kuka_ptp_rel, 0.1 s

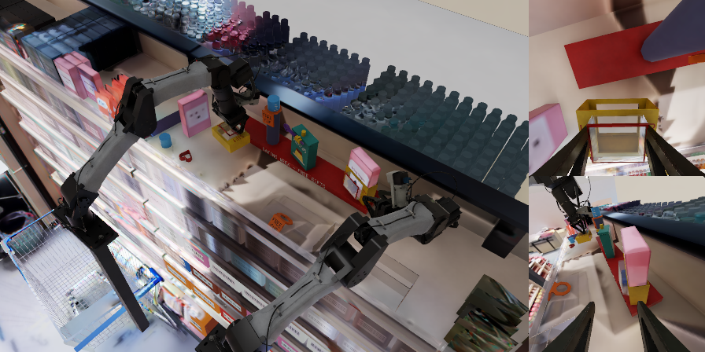R joints -18 156 138 -69 -74 -75, 545 -305 121, 31 91 -28, 91 -37 -18, 57. L joints -11 146 141 -74 0 1, 525 197 105, 20 -4 -98, -22 -98 0, 65. Camera -190 -532 1023, 50 42 -75, 64 -77 0

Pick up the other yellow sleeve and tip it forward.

R: PTP_REL {A1 0.36, A2 -2.64, A3 -2.70, A4 -1.27, A5 0.49, A6 1.31}
R: GRIP(56.9)
L: PTP_REL {A1 -0.26, A2 -0.39, A3 1.33, A4 -1.77, A5 0.11, A6 -0.34}
L: GRIP(23.4)
